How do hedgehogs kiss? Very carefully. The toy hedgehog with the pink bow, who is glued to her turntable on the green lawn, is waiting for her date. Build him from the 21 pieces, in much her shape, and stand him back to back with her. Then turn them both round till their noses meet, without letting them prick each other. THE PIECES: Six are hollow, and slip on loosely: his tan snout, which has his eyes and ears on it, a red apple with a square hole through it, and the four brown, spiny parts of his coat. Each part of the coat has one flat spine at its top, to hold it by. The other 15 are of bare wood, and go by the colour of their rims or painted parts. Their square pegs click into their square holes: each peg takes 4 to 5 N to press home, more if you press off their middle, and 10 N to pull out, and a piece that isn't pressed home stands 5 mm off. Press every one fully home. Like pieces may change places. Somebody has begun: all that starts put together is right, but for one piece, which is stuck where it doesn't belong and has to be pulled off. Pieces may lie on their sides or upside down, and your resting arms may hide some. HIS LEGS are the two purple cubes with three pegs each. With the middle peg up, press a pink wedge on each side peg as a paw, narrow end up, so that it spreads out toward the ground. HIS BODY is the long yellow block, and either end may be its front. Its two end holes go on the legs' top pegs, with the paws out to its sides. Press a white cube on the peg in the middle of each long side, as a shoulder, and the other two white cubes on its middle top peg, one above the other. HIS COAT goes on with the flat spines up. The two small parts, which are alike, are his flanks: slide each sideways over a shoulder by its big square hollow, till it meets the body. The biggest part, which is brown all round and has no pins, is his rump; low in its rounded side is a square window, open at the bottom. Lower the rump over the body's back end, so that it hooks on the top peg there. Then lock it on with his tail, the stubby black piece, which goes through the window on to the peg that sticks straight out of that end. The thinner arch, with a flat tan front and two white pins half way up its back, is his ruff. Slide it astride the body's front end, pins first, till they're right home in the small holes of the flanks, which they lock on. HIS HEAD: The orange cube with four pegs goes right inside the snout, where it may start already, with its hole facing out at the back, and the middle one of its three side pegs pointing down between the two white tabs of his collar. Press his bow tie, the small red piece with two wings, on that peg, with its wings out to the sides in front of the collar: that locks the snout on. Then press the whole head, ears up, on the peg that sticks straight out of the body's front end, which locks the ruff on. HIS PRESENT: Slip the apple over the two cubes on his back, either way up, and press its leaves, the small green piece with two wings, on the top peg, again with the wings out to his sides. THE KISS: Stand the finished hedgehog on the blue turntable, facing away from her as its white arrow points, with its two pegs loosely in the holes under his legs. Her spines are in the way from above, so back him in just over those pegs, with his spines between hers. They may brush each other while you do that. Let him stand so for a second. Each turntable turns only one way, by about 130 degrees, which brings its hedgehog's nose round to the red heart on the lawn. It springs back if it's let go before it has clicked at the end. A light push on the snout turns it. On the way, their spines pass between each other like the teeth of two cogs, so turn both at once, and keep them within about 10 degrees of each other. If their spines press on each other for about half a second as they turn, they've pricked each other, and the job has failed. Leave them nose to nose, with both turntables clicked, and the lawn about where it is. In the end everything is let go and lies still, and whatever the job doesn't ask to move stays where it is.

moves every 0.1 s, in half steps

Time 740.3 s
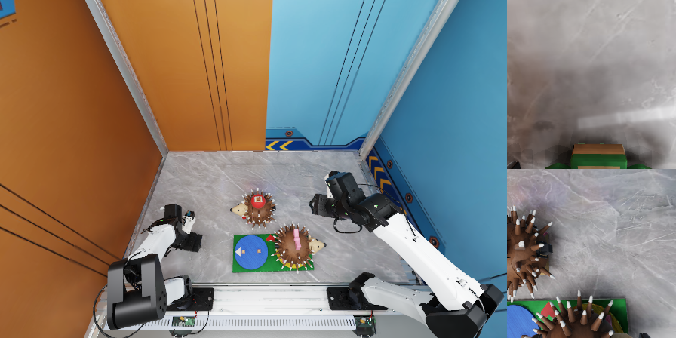C549 R555664348479581554596527497055 L429719332503599516599500485094

hold
hold
hold
hold
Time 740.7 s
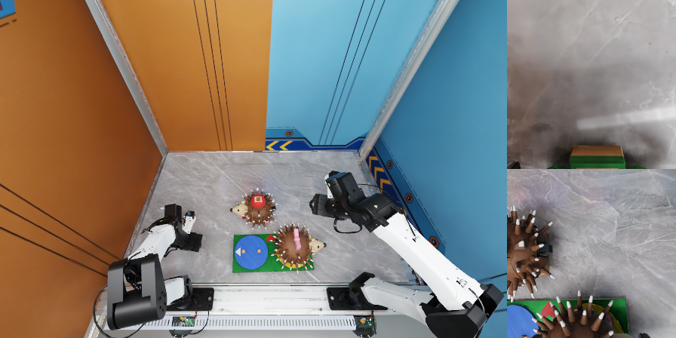C549 R555664348479581554596527497055 L430719332503599517599499485094

L500502498498500500460
L500502498498500500460
L500500498498500500460
L500500498500500502460
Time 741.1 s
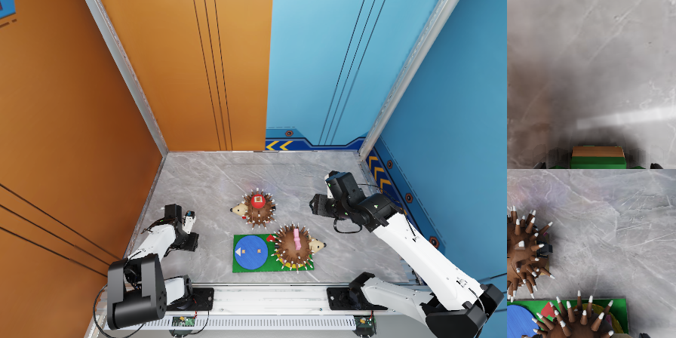C549 R555664348479581554596527497055 L430719332503599517599499485063

L500500498500500502460
L500500500500500502460
L498462498
L498424500500500500490
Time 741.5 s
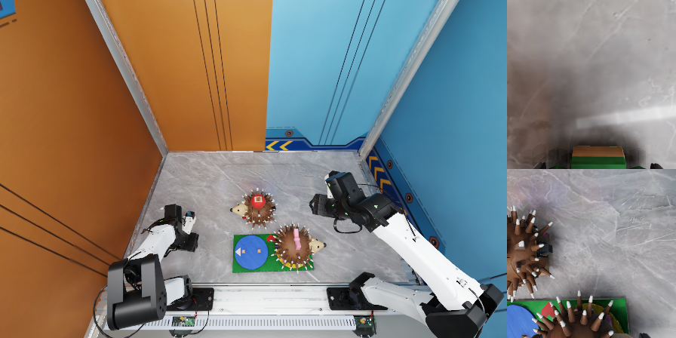C549 R555664348479581554596527497055 L430718332503599516599499485063

L505390524502512500490
L514374546504524501490
L532392558498538500490
L547414560492544501490
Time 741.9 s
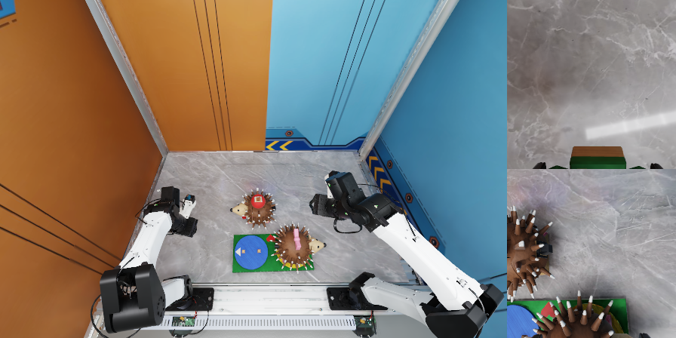C549 R555664348479581554596527497055 L432699343504597522597501474063

L550438556490544501490
L547448552492540501490
L543452547496536501490
L545452546498536502490
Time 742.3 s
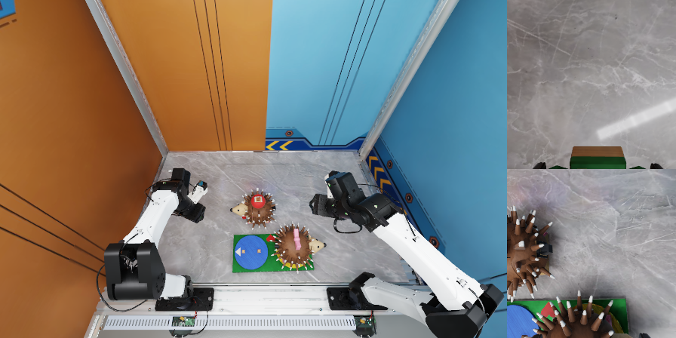C549 R555664348479581554596527497055 L440691353508598518589501455063

L551450548500536502490
L553450547500536502490
L557452547500536502490
L559456545498536502490
